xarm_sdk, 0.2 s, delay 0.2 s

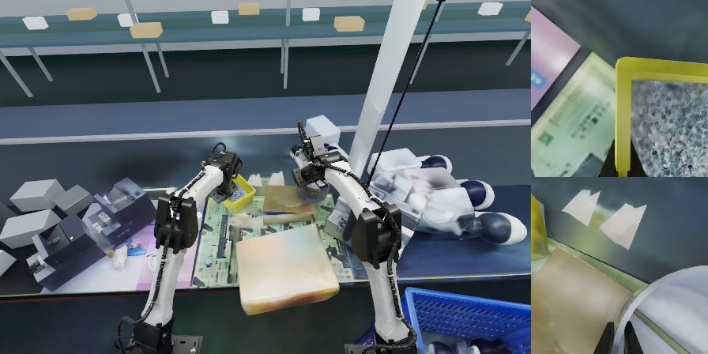R 540 -86 162, 49 31 -81, 49 -87 -3, 8. L 527 221 61, 31 21 -93, 67 -74 6, 4. Camera -129 -4 849, 70 5 -71, 5 -100 -2
right.set_servo_cartesian([540.2, -86.1, 161.9, -177.8, -35.5, 28.2])
right.set_gripper_position(75)
left.set_servo_cartesian([526.6, 221.0, 60.6, 176.3, -21.6, 43.7])
left.set_gripper_position(38)

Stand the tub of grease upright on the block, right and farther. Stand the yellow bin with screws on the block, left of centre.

right.set_servo_cartesian([530.4, -87.0, 197.4, -177.8, -33.9, 28.6])
right.set_gripper_position(0)
left.set_servo_cartesian([508.5, 225.7, 112.9, 174.8, -20.3, 44.0])
left.set_gripper_position(0)
